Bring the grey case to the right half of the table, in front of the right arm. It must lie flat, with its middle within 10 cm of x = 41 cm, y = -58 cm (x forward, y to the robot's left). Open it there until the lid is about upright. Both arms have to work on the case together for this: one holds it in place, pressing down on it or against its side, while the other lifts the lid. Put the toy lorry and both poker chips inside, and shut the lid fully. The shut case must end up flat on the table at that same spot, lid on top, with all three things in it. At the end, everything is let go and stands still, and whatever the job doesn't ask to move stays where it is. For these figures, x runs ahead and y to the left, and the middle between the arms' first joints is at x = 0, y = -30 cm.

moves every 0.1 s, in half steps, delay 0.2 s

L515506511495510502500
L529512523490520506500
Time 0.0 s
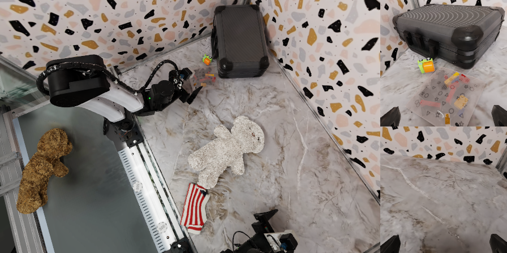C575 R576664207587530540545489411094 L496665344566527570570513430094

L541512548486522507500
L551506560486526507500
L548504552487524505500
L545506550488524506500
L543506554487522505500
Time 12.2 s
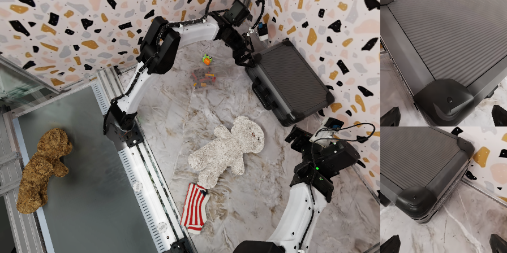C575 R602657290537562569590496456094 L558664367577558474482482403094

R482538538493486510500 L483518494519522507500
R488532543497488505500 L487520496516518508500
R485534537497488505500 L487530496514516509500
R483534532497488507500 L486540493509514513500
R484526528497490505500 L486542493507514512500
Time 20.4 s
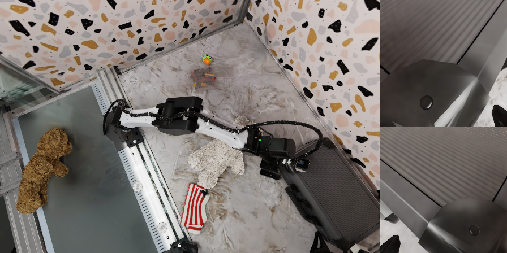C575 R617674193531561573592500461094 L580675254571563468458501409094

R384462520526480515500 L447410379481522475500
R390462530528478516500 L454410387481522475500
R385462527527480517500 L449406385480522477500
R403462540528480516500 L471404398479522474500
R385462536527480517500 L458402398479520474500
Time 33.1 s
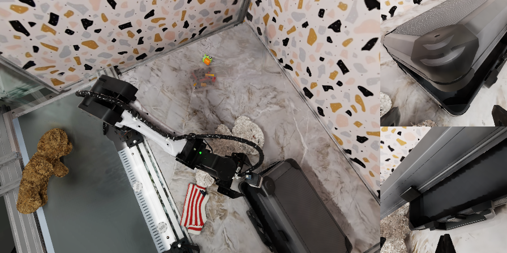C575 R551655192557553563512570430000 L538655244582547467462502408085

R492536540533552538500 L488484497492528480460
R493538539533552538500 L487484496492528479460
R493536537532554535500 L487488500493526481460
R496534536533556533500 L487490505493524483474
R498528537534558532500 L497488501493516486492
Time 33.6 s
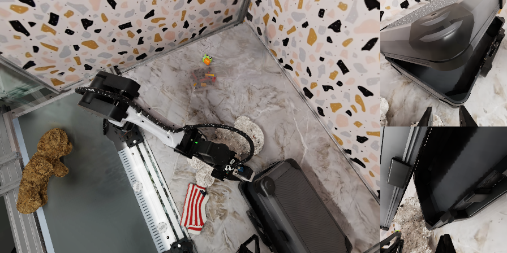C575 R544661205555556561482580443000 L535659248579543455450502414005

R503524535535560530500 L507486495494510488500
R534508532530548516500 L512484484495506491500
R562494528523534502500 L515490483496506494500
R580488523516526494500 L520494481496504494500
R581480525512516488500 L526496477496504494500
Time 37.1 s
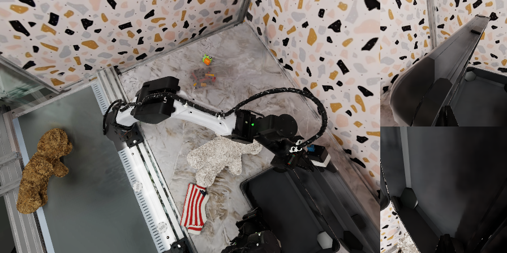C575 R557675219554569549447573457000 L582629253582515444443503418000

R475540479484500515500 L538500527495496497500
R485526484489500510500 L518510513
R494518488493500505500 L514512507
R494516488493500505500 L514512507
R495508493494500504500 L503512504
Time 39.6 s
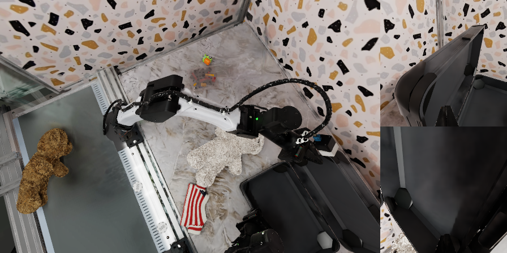C575 R556674218551573546444568453000 L584627257584510446446502416000

R511486505504500495500 L502508501
R507494503 L502508501
R502498501 L502508501
L502508501
L502508501
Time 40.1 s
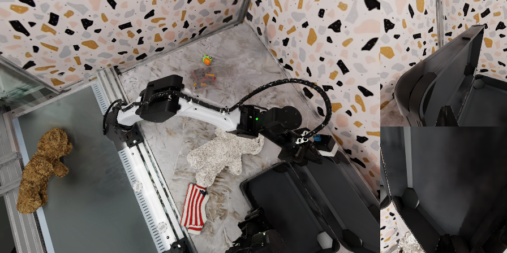C575 R558672219553571547446571455000 L584627257584510446446502416000

L502508501
L502508501
L501508498
L501506498
R483496494490492506500 L487502505500500500500
R469492485483486512500 L473496514499502497500
R461466479478478514500 L449490527
R455452474473474516500 L434464537498500490500
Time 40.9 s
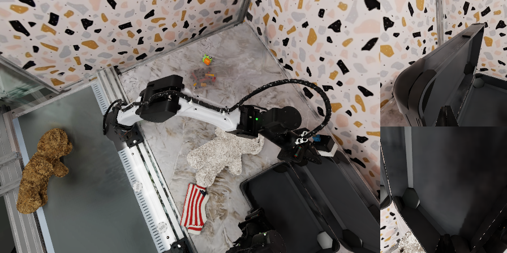C575 R557670219551572547446570453000 L583631257583514446446501416000

R458472476475480515500 L449436533497500483500
R443484480474480517540 L450430540495496482540
R430494480472478517540 L446446547497494488540
R427484485473478514540 L437474552497492496540
R417482498476478508519 L444480566497484501529
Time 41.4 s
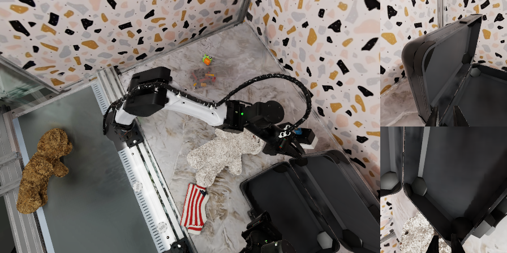C575 R552658217544577546451563440042 L570631265584517449448499414043

R408498502474478508512 L452482572496476503521
R407514500473482509500 L459486576496472503507
R410518497473484509500 L465492578497470507500
R413516496474486508500 L466498579497468510500
R413512496475486506500 L468506580497468512500
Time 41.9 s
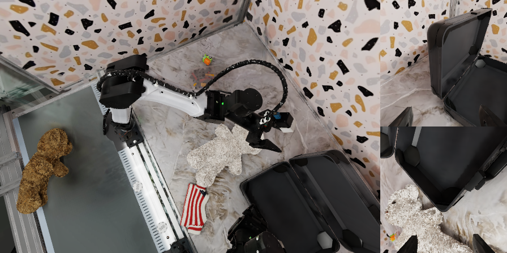C575 R537654221535581546462558427057 L561632276589520459459496409067

R414512494475486506500 L466512579498466514500
R415512493473486505500 L466516581497466516500
R418514492473484505500 L464518580496466518500
R416516491471482504500 L462518584498464519500
R418520490470480503500 L459520585498464519500
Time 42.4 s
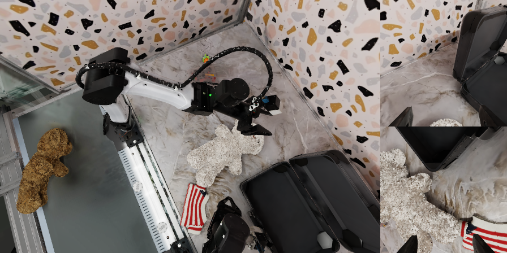C575 R518653225525586545476550417057 L554634289593529477478492403067

R426520487470482503500 L462520579498466519500
R430520484468482502500 L458524582498464519500
R429520482469480501500 L457528586497462521500
R437520479470480499500 L458528578498466519500
R440522473470478499500 L459526580497466521500
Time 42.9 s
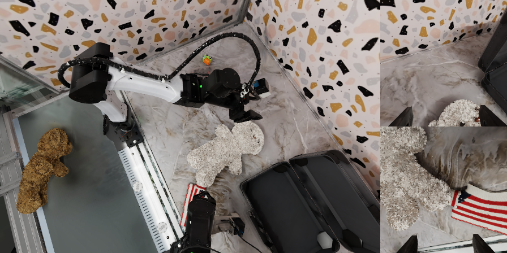C575 R499654228513592538494539408057 L546637305592540498502490401067

R441522470468478498500 L456526583497464521500
R447522468470478499500 L457524575498468519500
R447526459469478501500 L456524579498466519500
R445528449467476500500 L453528580497464521500
R447528448469476501500 L456528574497466521500
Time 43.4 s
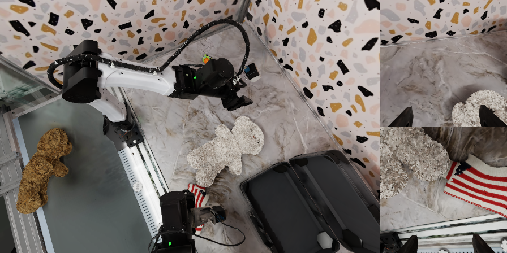C575 R488655228507595530509530405057 L541640317587548513521489403067

R452530439469476501500 L452528577497466521500
R458534431469478501500 L451526579498466519500
R458536425467476500500 L451522583499466517500
R464544414465476499500 L450522585499468515500
R471550402464478496500 L450524582501470516500
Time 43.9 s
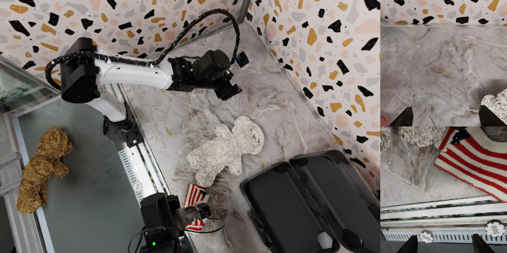C575 R475658221499598522527521406057 L532646333574560530543492410067

R475552395464476496500 L450526582501470516500
R485540411469484494500 L461522559500478513500
R489538413471484495500 L461526559501480512500
R488540410470482492500 L461534563499482511500
R487548398469476492500 L454542578500480513500
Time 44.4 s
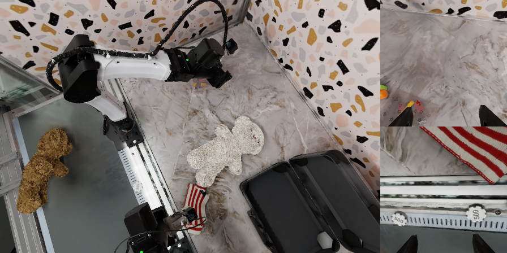C575 R468663212495599513541514410057 L525649344565565540556495417067

R498538417474484490500 L462542557498486513500
R511526439478494490500 L464550552500488513500
R520518459483502490500 L461558550499488515500
R523516462483504490500 L455562563499486517500
R523516462484504488500 L464552556500488513500
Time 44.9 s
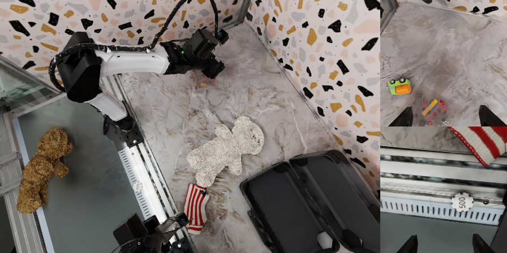C575 R464666203493600506551509414057 L517654357556568547566497425067

R523516462484502488500 L470542548501490512500
R521514466485502489500 L477538538500494509500
R517510475488502492500 L477536538500494509500
R511506485494502495500 L478536536501494507500
R506502492 L483534527501496507500
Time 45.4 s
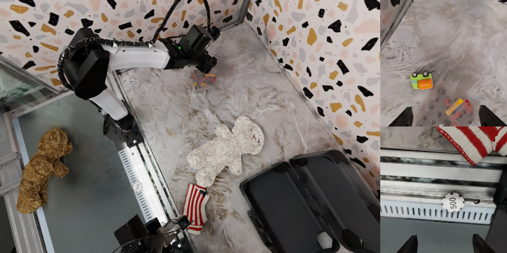C575 R466668199497600500550502413057 L511659366549571550572500431067

L485530522501498507500
L488528521501498507500
L488528521501498507500
L489528519499498506500
L489526519499496506500
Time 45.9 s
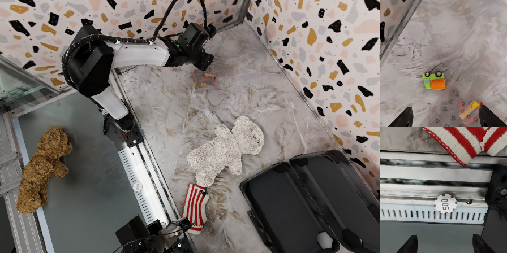C575 R467668198498600499549500413057 L509662369546572551574501432067

L490524515
L494520513
L496518509
L496516509
L496516509
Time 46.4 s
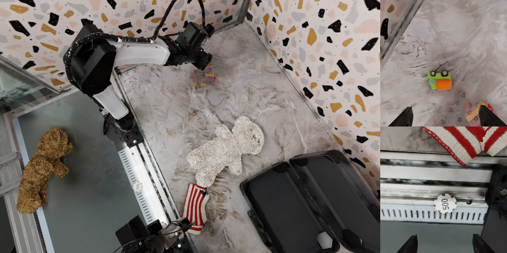C575 R467668198498600499549500413057 L508663370545573552575501434067

L497516507
L497516505
L498510504
L496504503
L497502501
hold
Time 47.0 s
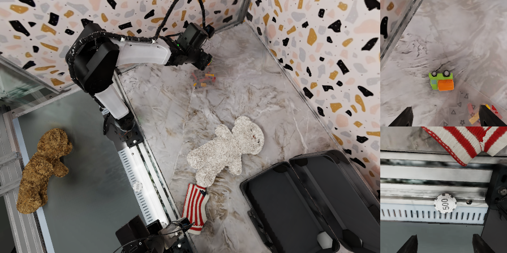C575 R467668198498600499549500413057 L507665371544573552575502434067

hold
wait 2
R495512506504500502500 L508506506503502499500
R490524511505500504500 L514512513504502497500
R489540510505500504500 L521528521
R487550509506500505500 L524538525502502496500
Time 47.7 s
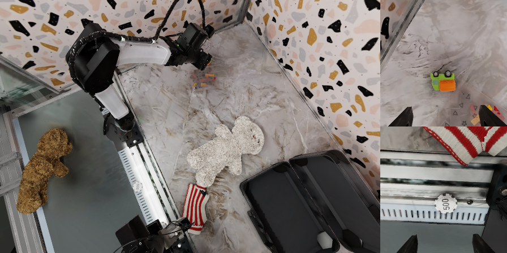C575 R466670198497600499550501413057 L508667372544573552575503433067

R487562505505500504500 L525544527
R488568501504502502500 L525542527
R490556502502502501500 L525530523503504495500
R493540505 L524520518503504495500
R492528512 L525512517501502494500
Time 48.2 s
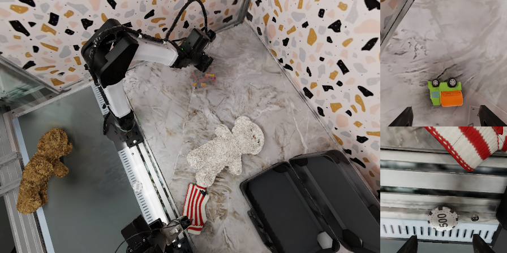C575 R466682196498600499551500414057 L510678376542574552575505434067

R495526511 L525508517501502494500
R497528505498502499500 L526510519501502494500
R502528501 L527508522501502494500
R502520501 L524496518501502494500
R503516499 L521492512501502494500
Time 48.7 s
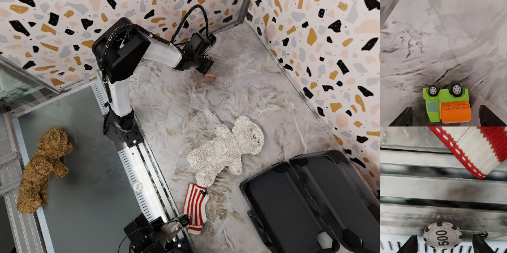C575 R466686197497600499551501414057 L511683378541575552575505434067

R504516497497502496495 L515490505500504496495
R504516497497502496495 L515490505500504496495
R504514497498502499494 L515490505500502496494
R502514501498502499494 L515490505500502496494
R502514501498502499494 L513490504500502496494
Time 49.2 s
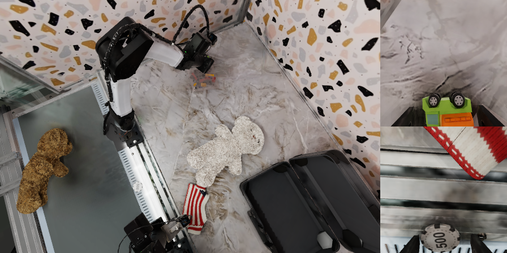C575 R466686196498600498550500414052 L512683379542574553575505434062

R501514503500502500494 L510492503499502497494
R500514504500502500494 L504496500499502497494
R500514504500502500494 L500500500498500499494
R500514504500502500494 L498502499500500500494
R500514504500502500494 L498502499499500502494
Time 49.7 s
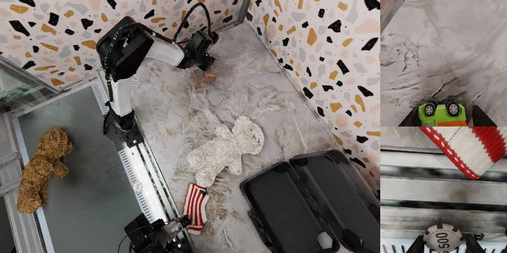C575 R466686196498600498550499414041 L514682380544573552574503433051

R500514504500502500494 L498502499499500502494
R500514504500502500495 L498502499499500502494
R500514504500502500495 L498502499500500500494
R500514504500502500507 L498502499500500500494
R500514504 L498502499499500502494
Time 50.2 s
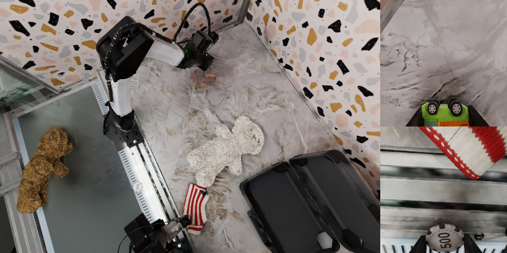C575 R466686196498600498550499414038 L514682380544573552574503433042

R500514504 L498502499499500502495
R500514504 L498502499500500500507
R505504498497502496500 L495496497498500504500
R511492490494500495500 L490492493496500505500
R508470493495502496500 L490468493496500505500
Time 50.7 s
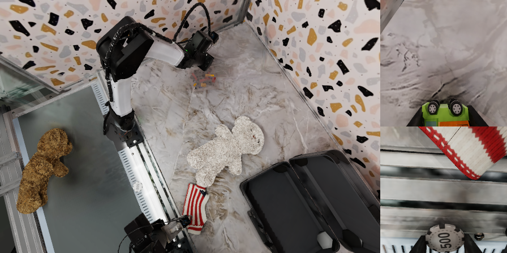C575 R466686196498600498550499414038 L514682380544573552574503433041

R505446498499502497500 L492442494
R499424506502502501500 L495412496500500500500
R496412509504502502500 L502384501505500494500
R502440501 L503402504506500492500
R510468494495502496500 L500436500504500495500
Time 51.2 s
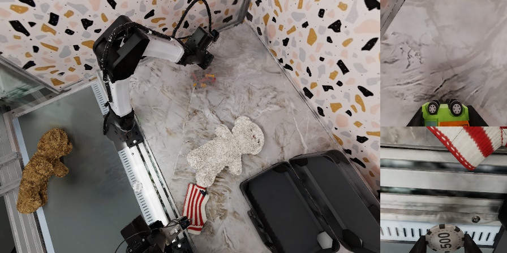C575 R465675198496600501550503414038 L514673380543575551574503433041

R512492488494502495500 L495472496
R510494494495502496500 L495484493
R505494498 L497480496
R504494500 L501478498
R501494503 L502476501
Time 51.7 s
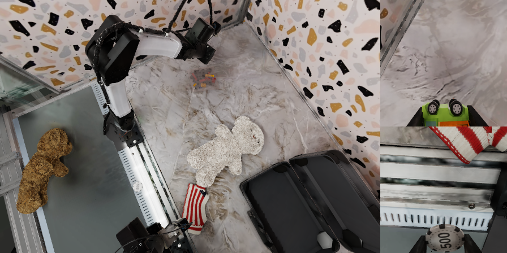C575 R466674196497600499550501414038 L514670379543575551574503433041

R500494504 L502476501
R498496504 L504480502
L504488502
hold
hold
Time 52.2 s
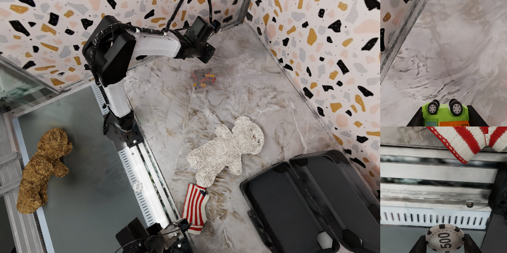C575 R466673196498600499550500414038 L514667380544574552574503433041

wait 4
R515490516498504499500 L505494476499506502500
R528480529499510497500 L509486453496512503500
R542468547499518497500 L515470432496518503500
R547466551499520497500 L519460418496524503500
R544468548499520497500 L516464421496524503500
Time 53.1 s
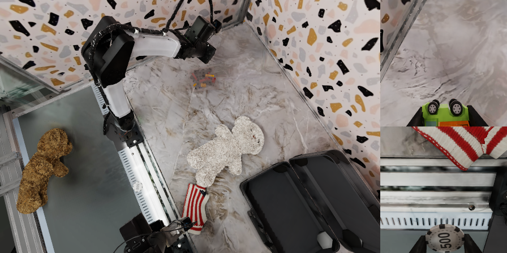C575 R470669203498600500540501408038 L516663374546574549570503429041

R544470548499520497500 L515468423496522505500
R546468548498520499500 L517468424497522505500
R548466552498522499500 L521464419498524504500
R536476535498514499500 L515470436499518502500
R538480527498514499500 L516472439498518499500
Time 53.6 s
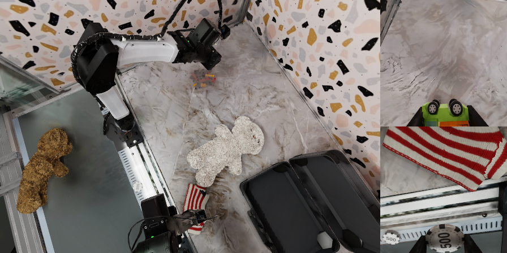C575 R478663214498600501522501403038 L520655361552574542560503420041

R544480523498518499500 L519474433498518499500
R556476531498524499500 L526472422500522500500
R542480524500516500500 L522474435500518500500
R545486517500516500500 L524478436501518498500
R552488512500518500500 L523484433499518497500
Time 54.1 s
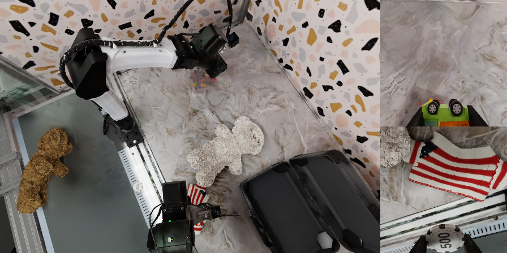C575 R487658222499600502505502400038 L525649348559573535549503413041

R564486515500522500500 L526486422499520497500
R549488513500516500500 L523488433501516498500
R550492506501514498500 L525490434499516497500
R558494499501516498500 L526492432499516497500
R574494498503522499500 L528494423499518497500
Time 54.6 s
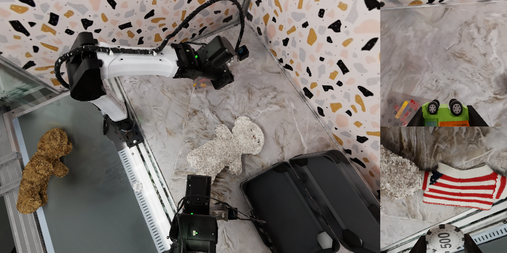C575 R497655225500600503490503401038 L530647335563572528538503408041

R558496499501516498500 L524496436499514497500
R559498497501514498500 L526500437499514497500
R565498494502516501500 L527502433498514499500
R578498491503520499500 L533502423498516499500
R562498492503516499500 L529506434498512499500
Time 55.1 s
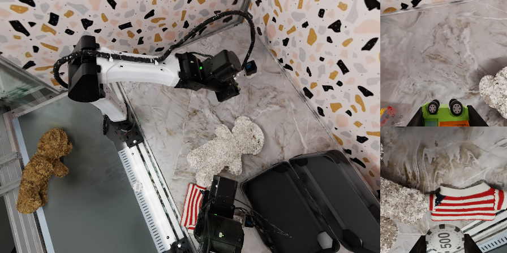C575 R511654224501600504473504404038 L534645321568571520526503403041

R557500492504514500500 L528518436498512504500
R565500489504516500500 L528526436498512504500
R579500487504520500500 L535524426498514504500
R565500494504514500500 L528522438498512504500
R562502492505512498500 L529518439499512502500
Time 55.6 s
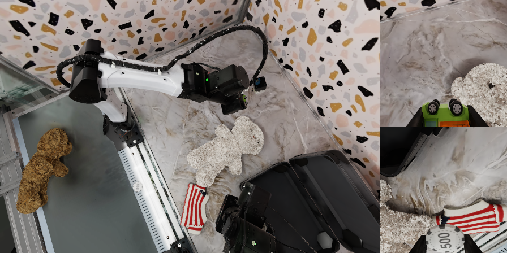C575 R526654220502600503455504411039 L539644306571570511513502401041

R564502486507512499500 L531518435499512502500
R575502483508516497500 L536520424499516502500
R563500488508514497500 L529522434501514503500
R562502487508512497500 L528522436500514504500
R564504482507512499500 L530520432501514503500
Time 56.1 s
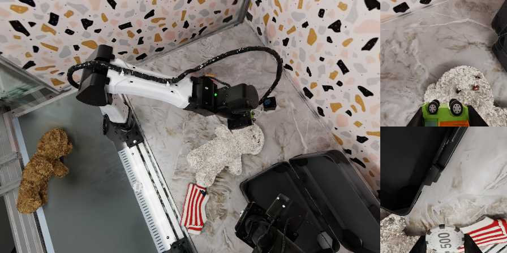C575 R540655214503600503441504419039 L545644290572569502500502400041

R575504474507514499500 L536520420501518503500
R562504481507510499500 L526526432500516504500
R558504481508510497500 L525530434502516505500
R561504478508512497500 L526532432502516505500
R571504472508514497500 L532532420502518505500
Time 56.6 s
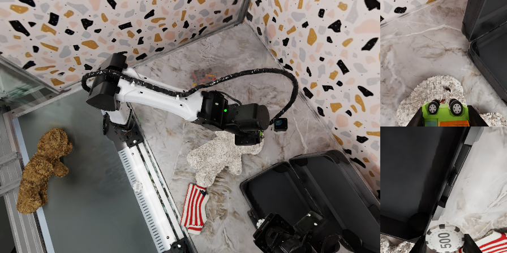C575 R551656208503600503432505427039 L550643278573568495491502400041

R561504478507512499500 L523534429502516505500
R560504480507510499500 L521538428502518505500
R564504477508512497500 L523542429502518505500
R572506470508516497500 L532542420502520505500
R559506475505512498500 L524542432502516505500
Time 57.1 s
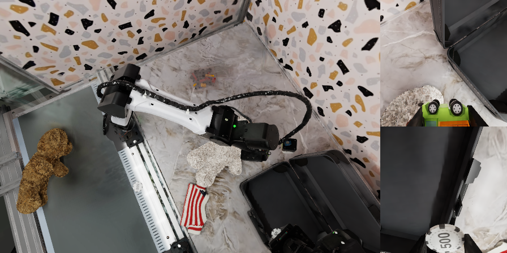C575 R565657200504600503422505438039 L556644264573568487480502402041

R561508478506512496500 L520546430502516505500
R566508478507512495500 L520548430503516508500
R578510471507516495500 L528550418504518506500
R568508475507514495500 L519552432504516506500
R561524485508510493500 L516558430503516508500
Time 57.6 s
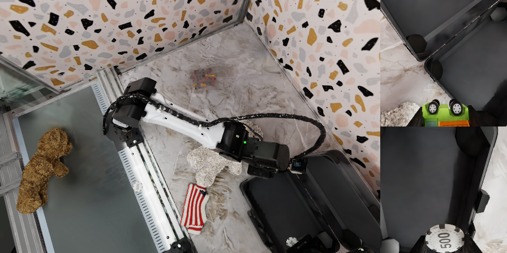C575 R576658194505600503415506448039 L561646251572567480471503404041

R553538492509506491500 L518558429503516508500
R559550493509506491500 L528556418502516505500
R547542500509504491500 L517554437504514506500
R529556499507502495500 L516564439503514508500
R515568505506500496500 L522568440504514506500
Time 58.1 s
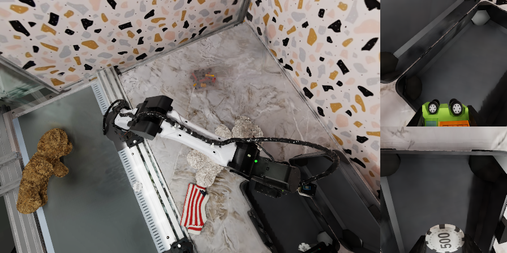C575 R586664189508600504411509455039 L566651237570567474462503407041

R507574508505498498500 L529568439503512504500
R505578507 L529588449502508505500
R504574506505498498500 L526602455502508505500
R501562507504498500500 L526606464502506505500
R499550506 L528600474
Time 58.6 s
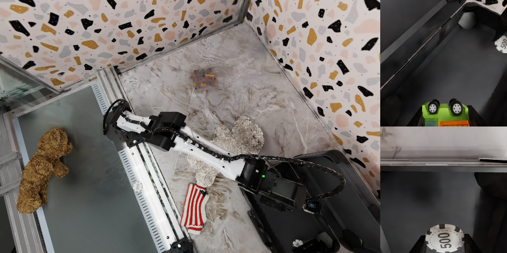C575 R586676189507600504411508456039 L572659227568567470457503410041

R497540505504498502500 L526584479
R497530505 L519556483
R499520506 L514544485
R497516505 L514542485
R496514505 L512546484
